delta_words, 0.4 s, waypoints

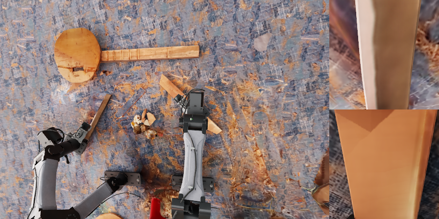R -1 775 -110, 5 100 -2, 70 -2 72, 49. L -563 771 -257, -7 100 -3, 86 4 -50, 28. Camera 803, -19 98 -12, 98 19 0

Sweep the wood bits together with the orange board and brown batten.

R right 6 down 12 away 4 tipnear 1 tipleft 1 open 21 L down 14 near 2 tipnear 1 cw 1 tipright 2 open 23
